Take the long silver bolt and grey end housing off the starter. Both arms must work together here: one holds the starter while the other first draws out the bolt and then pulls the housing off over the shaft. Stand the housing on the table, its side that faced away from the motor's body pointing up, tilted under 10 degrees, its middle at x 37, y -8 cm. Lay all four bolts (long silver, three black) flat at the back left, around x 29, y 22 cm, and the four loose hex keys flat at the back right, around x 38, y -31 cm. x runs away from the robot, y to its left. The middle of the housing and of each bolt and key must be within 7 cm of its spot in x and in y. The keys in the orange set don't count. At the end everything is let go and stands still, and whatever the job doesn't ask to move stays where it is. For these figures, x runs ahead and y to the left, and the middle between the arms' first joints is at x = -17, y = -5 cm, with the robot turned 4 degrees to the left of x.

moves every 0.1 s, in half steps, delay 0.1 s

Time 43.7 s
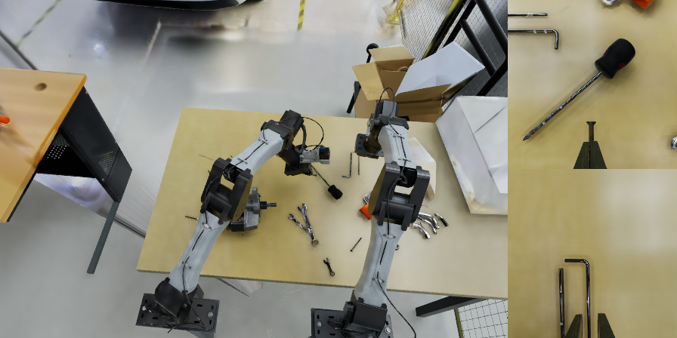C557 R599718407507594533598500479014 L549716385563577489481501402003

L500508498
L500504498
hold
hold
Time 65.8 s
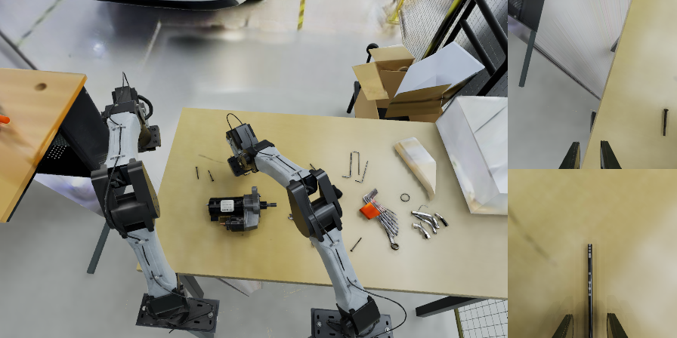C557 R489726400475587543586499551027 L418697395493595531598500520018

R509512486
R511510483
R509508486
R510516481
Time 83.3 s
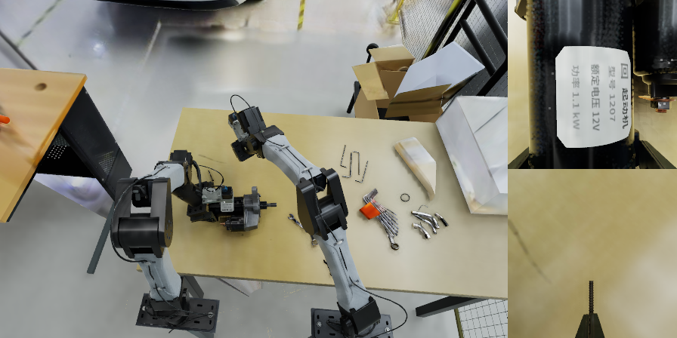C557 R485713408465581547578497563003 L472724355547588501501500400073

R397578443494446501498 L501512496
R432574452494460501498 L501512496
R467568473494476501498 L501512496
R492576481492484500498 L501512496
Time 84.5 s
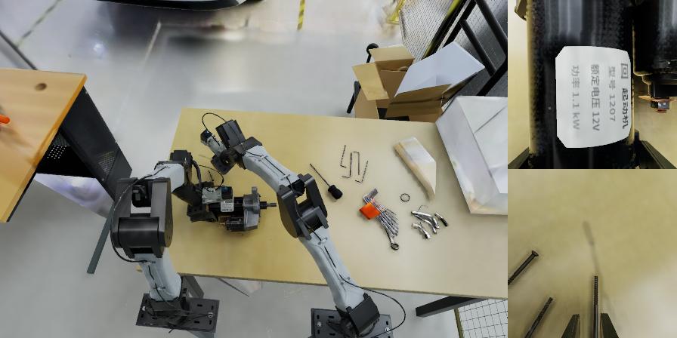C557 R470727400455582535560498580017 L472724355547588501501500400073

R501506494 L501512496
R502494498 L501512496
R502458500 L501512496
R502420502 L501512496
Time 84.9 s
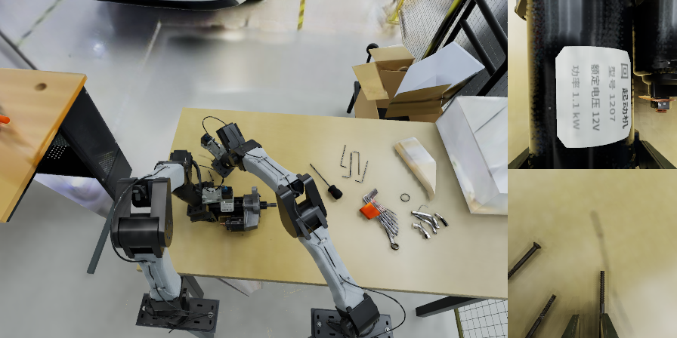C557 R470727399455583533559500581018 L472724355547588501501500400073

R521402493506494507500 L501512496
R533390492517488519500 L501512496
R588396470516476527500 L501512496
R624380468521466538500 L501512496
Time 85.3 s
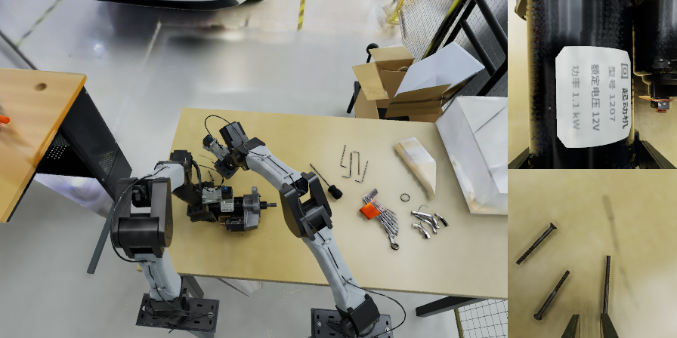C557 R476723394450582528554504584018 L472724355547588501501500400073

R649386468524458544500 L501512496
R653406467525452546500 L501512496
R637436444526444550500 L501512496
R623450427530438553500 L501512496
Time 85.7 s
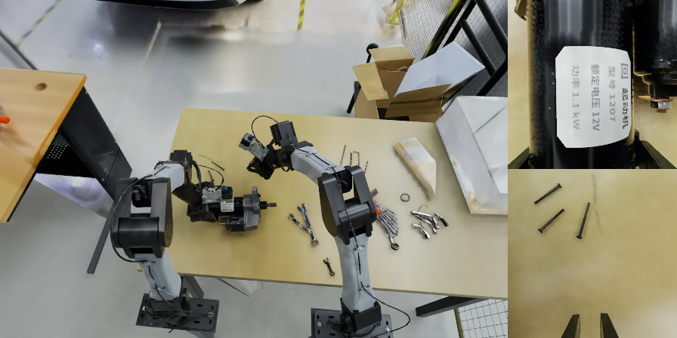C557 R505717389430568522539509592018 L472724355547588501501500400073

R574464401532438552500 L501512496
R535470385536442551500 L501512494
R501468395534454541500 L501512496
R486464419534464533500 L501512496
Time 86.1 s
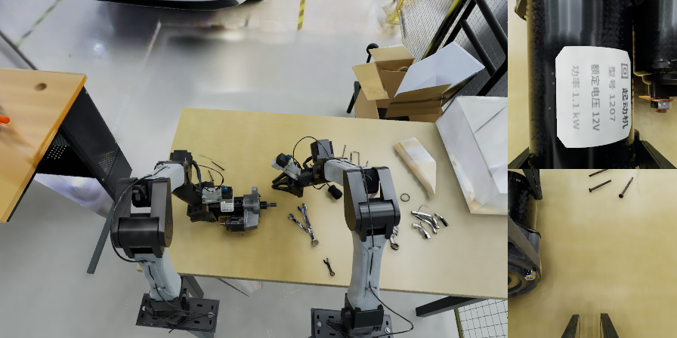C557 R517723371413550505512512599018 L472724355547588501501500400073

R488450464530478524500 L501512496
R490444490526488517500 L501512496
R493444504521494510500 L501512496
R495450505514496507500 L501512496
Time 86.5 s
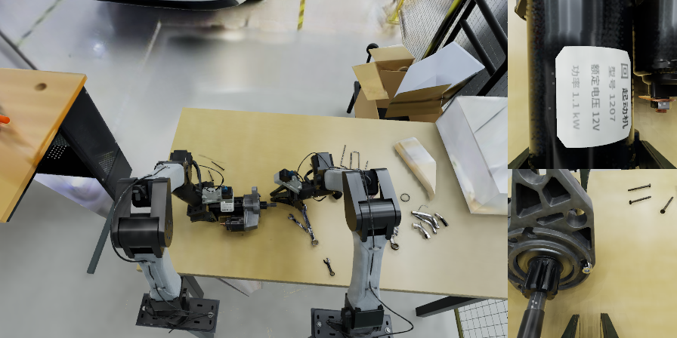C557 R516722366409542501503504600018 L472724355547588501501500400073

R497454505512498506500 L501512496
R497454507511498504500 L501512496
R497462507509500502500 L501512496
R499476504 L501512496
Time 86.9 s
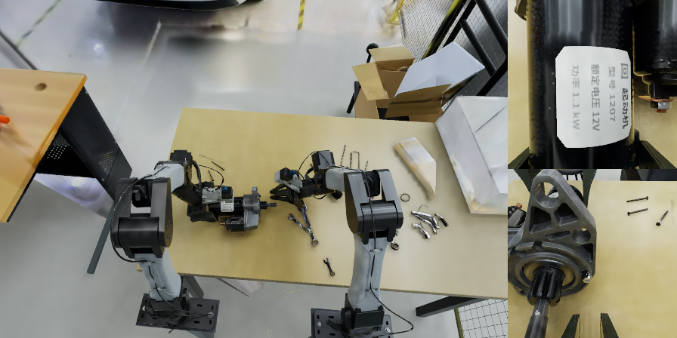C557 R515717367408540503502499600018 L472724355547588501501500400073

R500492502 L501512496
L501512496
L501512494
L501512496
R487508497501498494500 L501512496
R474516494502496489500 L501512496
R468520495501496485500 L501512496
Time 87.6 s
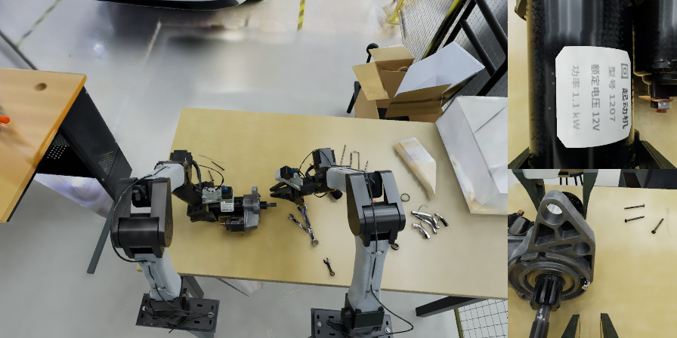C557 R515716367409540502502498600018 L472724355547588501501500400073

R464520496501498485500 L501512496
R470516503499500488500 L501512496
R476514503497502488500 L501512496
R480512504498504490500 L501512496
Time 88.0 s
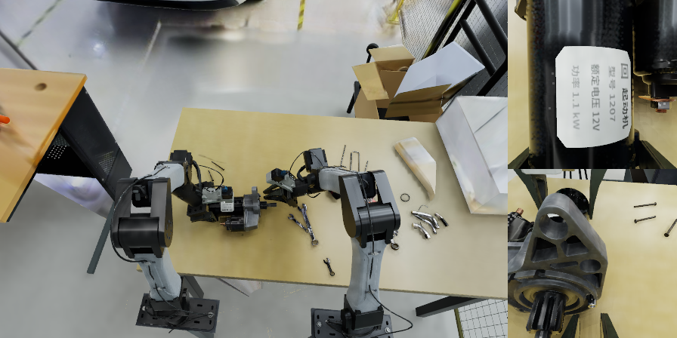C557 R510718365410544500499499600018 L472724355547588501501500400073

R481510508500504492500 L501512496
R485508505501502494500 L501512496
R486508503499502494500 L501512496
R491508504 L501512496
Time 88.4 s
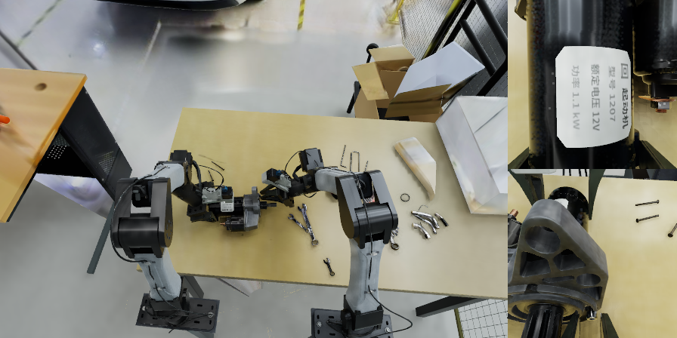C557 R507719365411546500499499600018 L472724355547588501501500400073

R493506506 L501512496
R493506506 L501512496
R493506506 L501512496
R493506506 L501512496
